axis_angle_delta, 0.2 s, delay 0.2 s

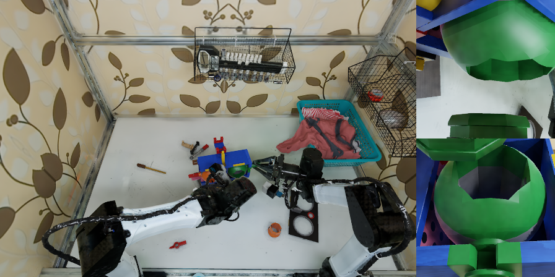R 353 -102 161, 32 94 -10, 16 5 99, 16. L 259 -44 164, 66 -38 -65, 26 -69 67, 44. Camera -120 54 893, 63 2 -78, 1 -100 -2

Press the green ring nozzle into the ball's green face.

right position: 0.0 0.0 0.0; rotation: -0.50 -0.11 -0.86 0.1; gripper: 1.3
left position: 1.0 0.2 1.2; rotation: -0.24 -0.81 0.53 3.6; gripper: 0.0
